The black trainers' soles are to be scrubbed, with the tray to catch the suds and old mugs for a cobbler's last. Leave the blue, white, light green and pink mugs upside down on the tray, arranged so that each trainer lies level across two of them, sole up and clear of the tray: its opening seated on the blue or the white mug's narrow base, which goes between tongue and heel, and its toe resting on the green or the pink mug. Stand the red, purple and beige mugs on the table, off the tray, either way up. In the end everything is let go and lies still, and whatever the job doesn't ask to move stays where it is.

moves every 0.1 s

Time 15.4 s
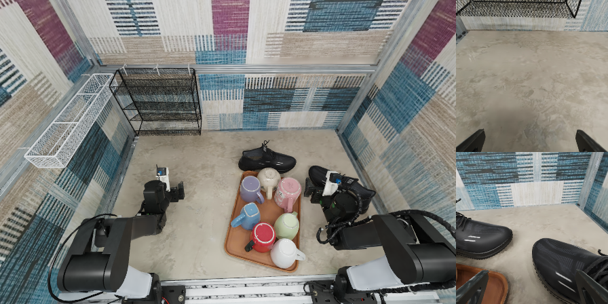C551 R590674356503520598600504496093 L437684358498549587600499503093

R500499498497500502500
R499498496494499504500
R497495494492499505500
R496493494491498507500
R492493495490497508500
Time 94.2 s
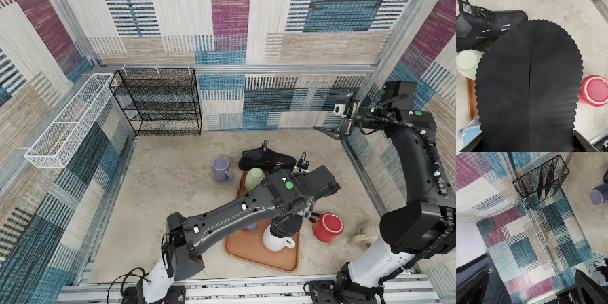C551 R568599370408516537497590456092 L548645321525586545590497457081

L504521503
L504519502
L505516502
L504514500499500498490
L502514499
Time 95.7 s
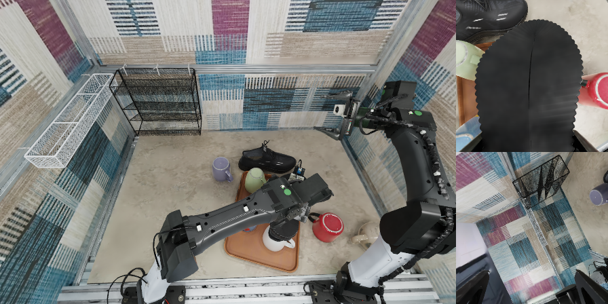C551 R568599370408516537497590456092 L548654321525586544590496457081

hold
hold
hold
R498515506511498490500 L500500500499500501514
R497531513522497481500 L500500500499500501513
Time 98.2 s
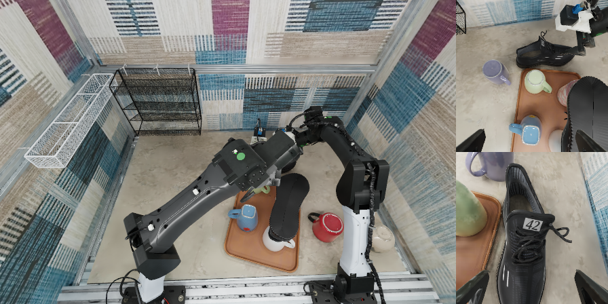C551 R553667391437574521507478597092 L519624335510579561599499484092

R501518496495501499500 L500517501498500507500
R501518495494501499500 L501515501498500506500
R500515495495501499500 L501511500498500504500
R500512497496501499500 L501506499
R500508497496501500500
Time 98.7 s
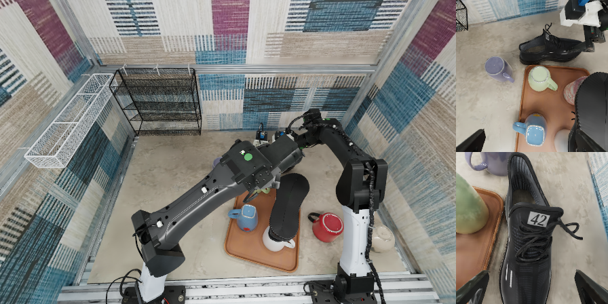C551 R554671390438576519507481598092 L519629335505581559599505485092

R499503499
hold
R499498499
R499497499
R499497499
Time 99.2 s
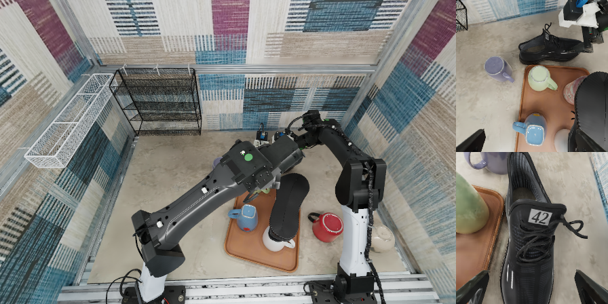C551 R554673390438576518508483598092 L519629335505581559599505484092

R499497500
R499497500
R499497501
R499497501
R499497501
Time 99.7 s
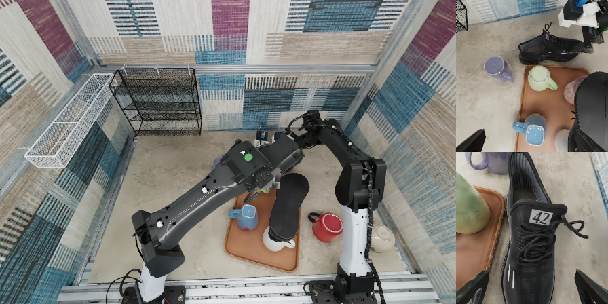C551 R554673390438576518508484598092 L519629335505581559599505484092

R499498501
R499498501
hold
hold
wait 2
R490510505501500501500
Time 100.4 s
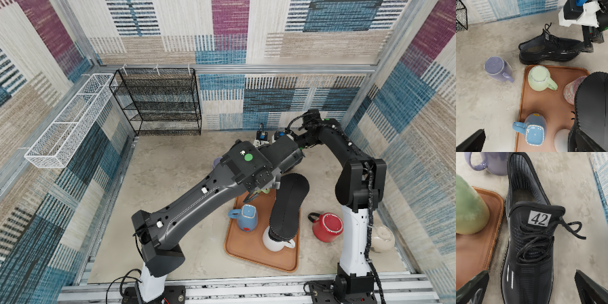C551 R553672390438576518508483598092 L519629335505581559599505485092

R480519509502500501500
R472530512
R470540512
R477540508
R485535506499501499500
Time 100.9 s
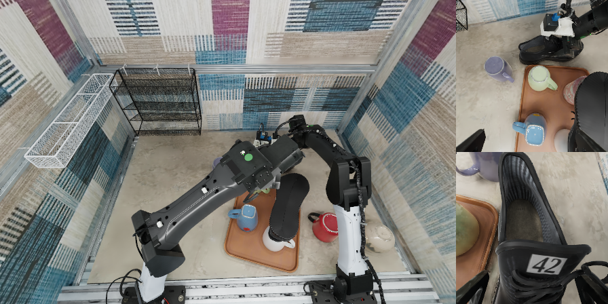C551 R542682392436575517506483598092 L519629335505581559599505485092

R495521505
R500512506
R503506505
R503505504
R504506503
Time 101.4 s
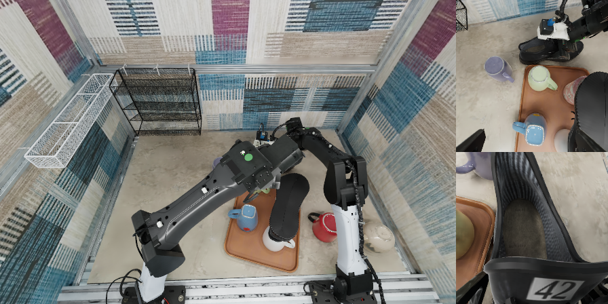C551 R540685393436575517506483598092 L519629335505581559599505485092

R504506503
R503506502
R503506500
R502505499
R502503499
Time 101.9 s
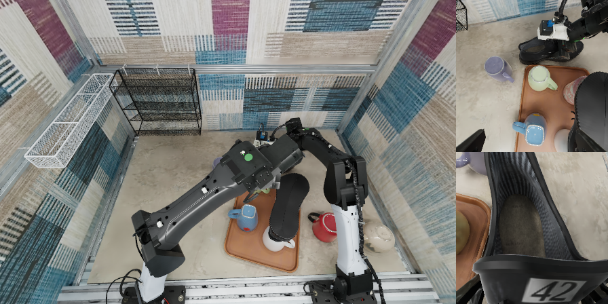C551 R541686393437576518507482598092 L519629335505581559599505485092

R501501499499500500460
R501501499500500500460
R501500501500500500460
R500500501500500500460
R501500501500500500460
